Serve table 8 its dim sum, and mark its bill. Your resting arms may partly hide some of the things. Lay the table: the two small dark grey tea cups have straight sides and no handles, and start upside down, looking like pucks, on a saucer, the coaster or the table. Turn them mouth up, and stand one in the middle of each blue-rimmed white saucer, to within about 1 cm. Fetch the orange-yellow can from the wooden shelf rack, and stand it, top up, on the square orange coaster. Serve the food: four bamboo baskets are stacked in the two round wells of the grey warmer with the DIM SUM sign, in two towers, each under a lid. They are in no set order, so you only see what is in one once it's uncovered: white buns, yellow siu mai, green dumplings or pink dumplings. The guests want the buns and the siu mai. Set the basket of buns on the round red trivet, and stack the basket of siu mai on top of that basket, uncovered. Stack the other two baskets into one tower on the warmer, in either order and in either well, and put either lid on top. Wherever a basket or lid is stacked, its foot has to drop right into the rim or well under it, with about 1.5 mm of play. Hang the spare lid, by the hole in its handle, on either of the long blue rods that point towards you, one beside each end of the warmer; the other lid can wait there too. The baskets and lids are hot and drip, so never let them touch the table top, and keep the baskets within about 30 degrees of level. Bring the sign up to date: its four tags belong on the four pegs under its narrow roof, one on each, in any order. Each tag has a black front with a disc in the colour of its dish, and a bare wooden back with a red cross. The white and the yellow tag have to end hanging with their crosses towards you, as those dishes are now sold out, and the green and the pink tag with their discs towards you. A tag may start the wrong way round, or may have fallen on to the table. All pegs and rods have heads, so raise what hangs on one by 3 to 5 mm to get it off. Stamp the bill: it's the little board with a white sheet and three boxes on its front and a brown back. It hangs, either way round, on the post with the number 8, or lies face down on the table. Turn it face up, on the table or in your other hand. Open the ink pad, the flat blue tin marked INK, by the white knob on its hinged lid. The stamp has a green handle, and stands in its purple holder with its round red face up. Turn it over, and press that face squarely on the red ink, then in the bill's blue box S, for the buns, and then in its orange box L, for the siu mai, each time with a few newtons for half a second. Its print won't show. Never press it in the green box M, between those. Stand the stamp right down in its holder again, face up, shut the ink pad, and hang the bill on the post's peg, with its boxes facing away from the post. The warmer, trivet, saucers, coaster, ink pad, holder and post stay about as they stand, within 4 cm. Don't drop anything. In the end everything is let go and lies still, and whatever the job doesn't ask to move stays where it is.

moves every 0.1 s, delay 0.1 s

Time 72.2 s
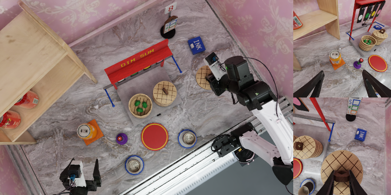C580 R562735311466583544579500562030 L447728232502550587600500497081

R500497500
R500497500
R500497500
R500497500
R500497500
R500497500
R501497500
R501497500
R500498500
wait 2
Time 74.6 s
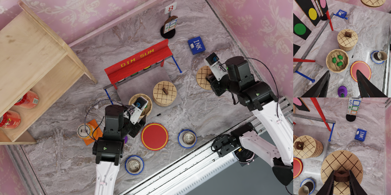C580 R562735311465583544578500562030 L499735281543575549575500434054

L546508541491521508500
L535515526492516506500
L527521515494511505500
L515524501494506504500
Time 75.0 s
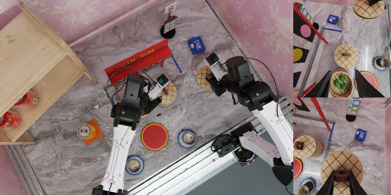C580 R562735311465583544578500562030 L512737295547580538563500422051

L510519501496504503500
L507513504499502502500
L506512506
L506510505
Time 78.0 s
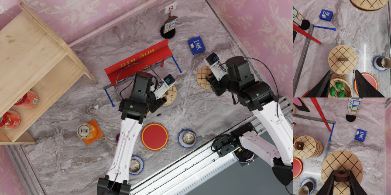C580 R562735311465583544578500562030 L516743295547582534560498420051

hold
hold
L504513504499499501500
L510527507498498501500
L512531509
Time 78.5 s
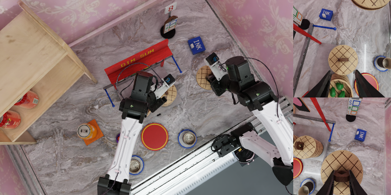C580 R562735311465583544578500562030 L517746296546582534560499420051

L512530508
L508518509
L505509508
L504505507
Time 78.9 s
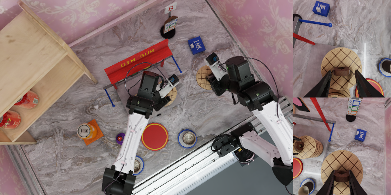C580 R562735311465583544578500562030 L520754298545583532560498420051

L504506506
L503502506501498499500
L502497506502498499500
L501494504502499499465
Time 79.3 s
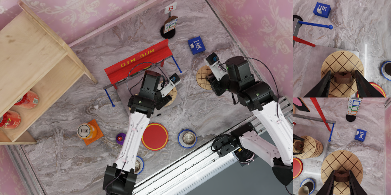C580 R562735311465583544578500562030 L522755299546583533561499420051

L500493501501500500465
L500494500500500500482
L499496498499500500487
L498484497499499500487
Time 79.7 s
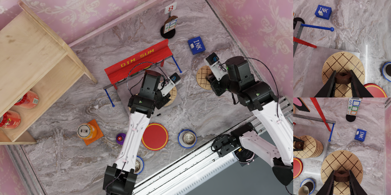C580 R562735311465583544578500562030 L522755300546582534561500420030

L497472496498498500487
L481457481500489499490
L466448466502481499490
L449450450501471499490
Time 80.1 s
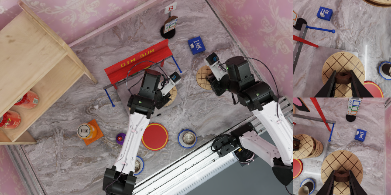C580 R562735311465583544578500562030 L519752294543584533565497424030

L442440451505465498490
L434451460508457498490
L429470465507452499490
L427490469505449499490
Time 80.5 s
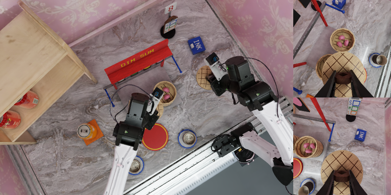C580 R562735311465583544578500562030 L501739277528584546587499450030

L427498472504447499490
L426500476505446499490
L426500478507446500490
L430519488507448501490
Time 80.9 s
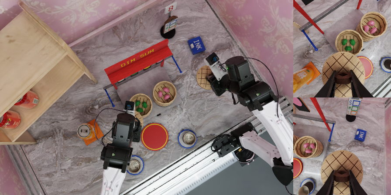C580 R562735311465583544578500562030 L481745266502586551600500497030

L434538497506450502490
L454535516507460501490
L472522533509469501490
L490502542511480501490
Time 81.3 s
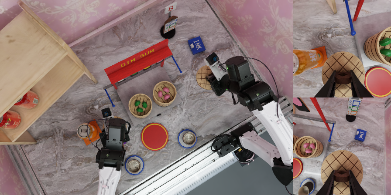C580 R562735311465583544578500562030 L467758267480586548593502536030

L498498536507487501490
L502500522502492501490
L502494516502495501490
L500486514504496501490
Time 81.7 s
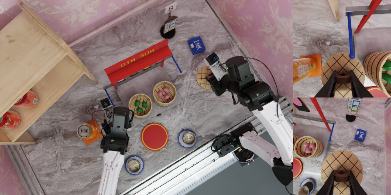C580 R562735311465583544578500562030 L468762276477585548590500543030

L498485513504496502490
L498488509503496502490
L497491504502496502490
L495491502502496502490
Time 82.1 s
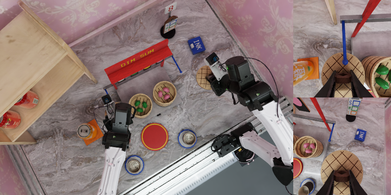C580 R562735311465583544578500562030 L469760279477584549590499543030

L494490502503497502490
L494490502503497502490
L494490502503497502490
L495490502503497502490
L495490502503497502490
L494490502503497502490
L494490502503497502490
L494490502503497502490
L495490502503497502490
L494490502503497502490
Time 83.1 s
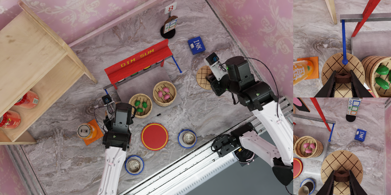C580 R562735311465583544579500562030 L469760278476584549590500544030

L495490502502497502490
L496490502502498501490
L496490502502498501490
L496491502502498501490
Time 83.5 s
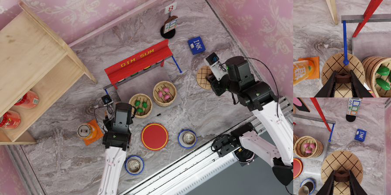C580 R562735311465583544579500562030 L469760279476584549590500544030

L496491502502498501490
L496491502502498501490
L496491502502498501490
L496491502502498501490
L497491502502498501490
L497493501
L498495500
L498497500
